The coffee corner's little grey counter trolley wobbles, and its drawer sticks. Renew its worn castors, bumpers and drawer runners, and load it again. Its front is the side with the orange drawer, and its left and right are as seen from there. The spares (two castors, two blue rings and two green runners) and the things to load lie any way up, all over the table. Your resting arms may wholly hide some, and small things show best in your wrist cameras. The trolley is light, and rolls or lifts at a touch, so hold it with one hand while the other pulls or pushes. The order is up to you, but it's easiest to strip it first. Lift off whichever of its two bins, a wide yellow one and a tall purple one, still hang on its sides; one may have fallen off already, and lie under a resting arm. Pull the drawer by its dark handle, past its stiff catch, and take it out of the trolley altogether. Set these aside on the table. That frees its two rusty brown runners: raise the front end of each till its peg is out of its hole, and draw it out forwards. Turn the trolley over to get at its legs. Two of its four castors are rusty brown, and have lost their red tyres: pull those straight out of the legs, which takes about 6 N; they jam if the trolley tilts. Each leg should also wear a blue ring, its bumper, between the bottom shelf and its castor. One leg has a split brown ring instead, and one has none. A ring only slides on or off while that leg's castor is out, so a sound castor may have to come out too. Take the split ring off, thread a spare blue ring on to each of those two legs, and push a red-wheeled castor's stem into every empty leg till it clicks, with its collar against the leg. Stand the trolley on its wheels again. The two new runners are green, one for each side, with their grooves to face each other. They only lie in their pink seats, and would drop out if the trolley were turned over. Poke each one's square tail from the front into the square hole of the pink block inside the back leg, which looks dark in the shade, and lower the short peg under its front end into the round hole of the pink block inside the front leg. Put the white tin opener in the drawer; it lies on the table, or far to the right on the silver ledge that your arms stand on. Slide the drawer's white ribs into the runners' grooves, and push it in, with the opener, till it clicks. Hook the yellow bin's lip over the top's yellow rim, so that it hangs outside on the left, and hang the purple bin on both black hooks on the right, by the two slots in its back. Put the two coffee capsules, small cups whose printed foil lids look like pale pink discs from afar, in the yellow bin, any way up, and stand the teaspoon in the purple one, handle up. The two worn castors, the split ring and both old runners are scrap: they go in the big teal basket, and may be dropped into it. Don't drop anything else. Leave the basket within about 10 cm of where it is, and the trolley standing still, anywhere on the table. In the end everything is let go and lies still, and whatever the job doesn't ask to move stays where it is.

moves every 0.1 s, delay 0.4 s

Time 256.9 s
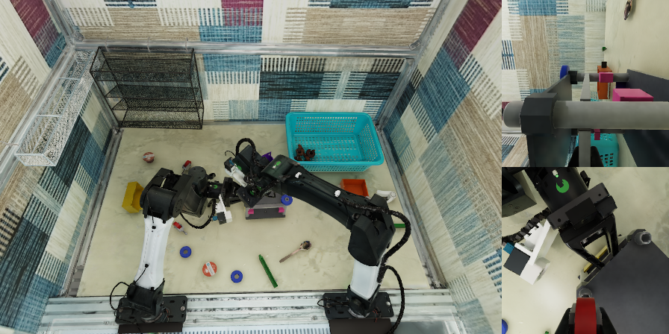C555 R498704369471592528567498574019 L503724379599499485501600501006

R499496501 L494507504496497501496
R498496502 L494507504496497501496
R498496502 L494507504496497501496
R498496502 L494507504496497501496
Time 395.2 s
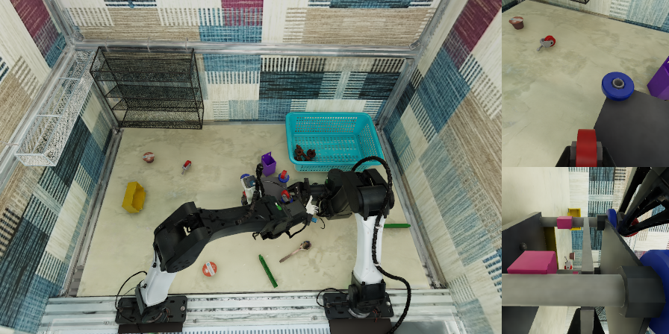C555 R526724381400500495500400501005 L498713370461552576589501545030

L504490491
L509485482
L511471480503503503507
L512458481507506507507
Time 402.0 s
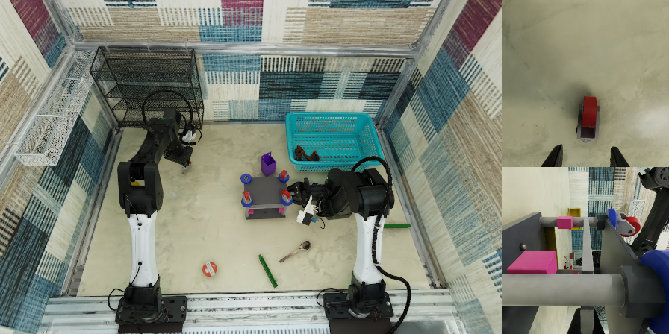C555 R526724381400500495500400501005 L438733419508598517592499461036

L500502499
L501502500
L500502500
L500502500
L503509501499502500500
L504515503499504500500
L505519504499505501500
L506522505499506501500
L505524504498505500500
L505527503498504500500
L505527502497503500500
L505527502498503500500
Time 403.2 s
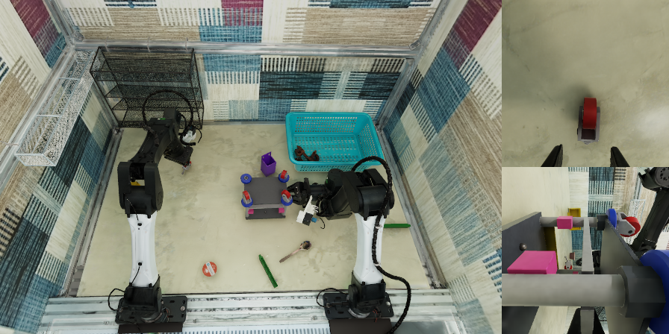C555 R526724381400500495500400501005 L438733420508598518591500459036

L506527502497503500500
L506527501497502500500
L505524500497502500500
L504520500497502500500
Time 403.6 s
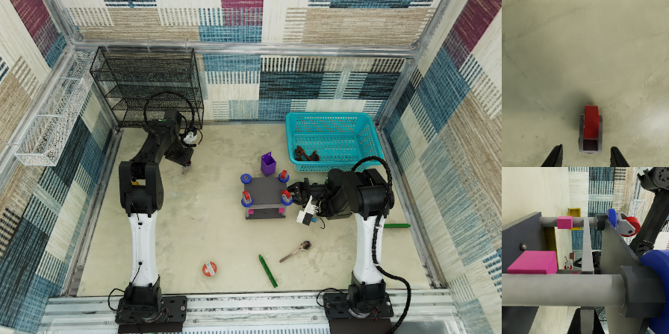C555 R526724381400500495500400501005 L438736421508598518590501457036

L504518499497502500500
L504518499497501500500
L504518499497501500500
L504518499497501500500
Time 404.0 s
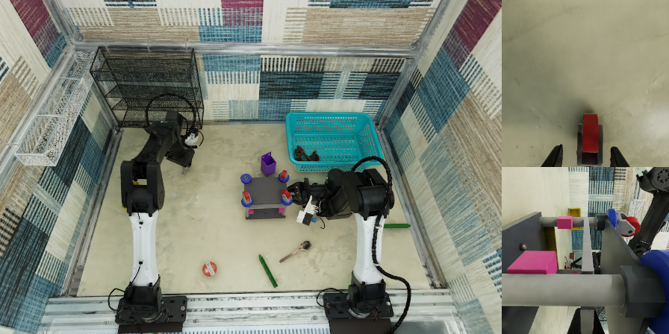C555 R526724381400500495500400501005 L438738421508598518590501456036

L503516499
L502509499
hold
L500497502
L500497501
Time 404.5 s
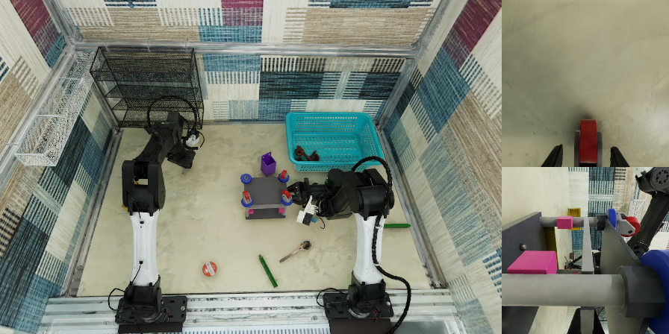C555 R526724381400500495500400501005 L439742421508598516590500455036

L500497501
L500497501
L500497501
L500497501
L500498501
L500497501
L500498501
L500498501501500499464
L500498501501500499464
L500498501501500500480
L500498500500500500480
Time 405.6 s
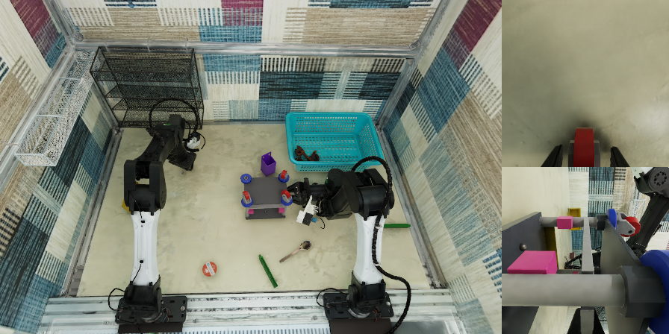C555 R526724381400500495500400501005 L439743420508599515589499455037

L500498500500500500480
hold
L500498500
L500498500
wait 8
L501487499501500499490
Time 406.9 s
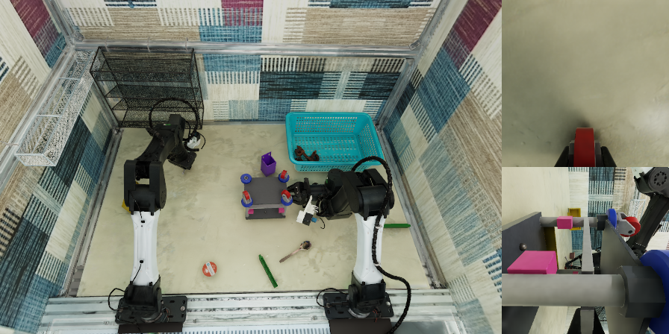C555 R526724381400500495500400501005 L439743421508598515589499455021

L502475499
L512465494506503495490
L522457489510505492490
L533455482515508487490
L542455483519510485490
L546460486521511483490
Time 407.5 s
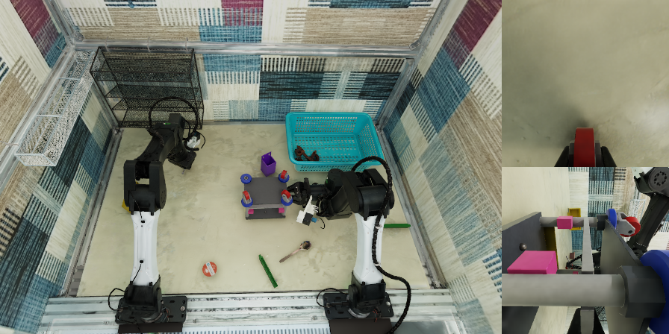C555 R526724381400500495500400501005 L440740420510598515589498455021

L547462489522511482490
L546463491523510481490
L546462491523510481490
L547460491524510480490
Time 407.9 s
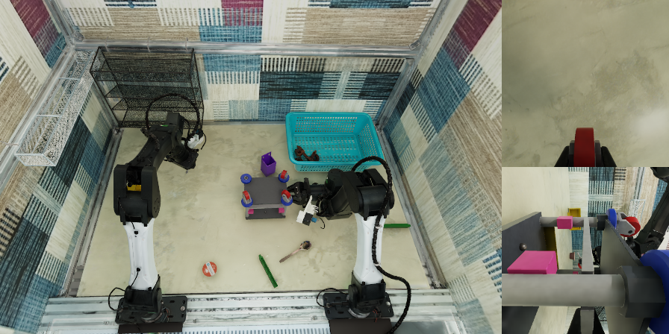C555 R526724381400500495500400501005 L450727411523594525585494448021

L548458491524510480490
L548458490523510479490
L547458489523510479490
L546461489523509479490
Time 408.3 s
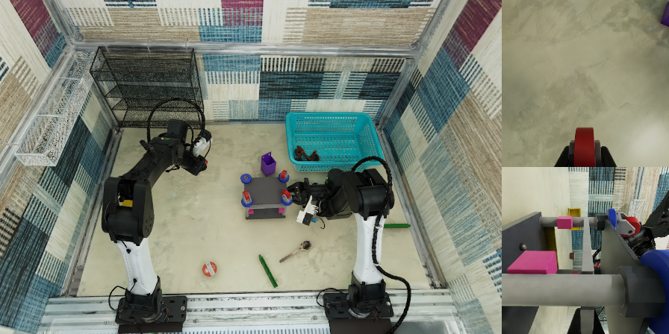C555 R526724381400500495500400501005 L462718405540583538578491437021

L544463488522509479490
L534469494518506483490
L531472495518506483490
L529474495518506484490
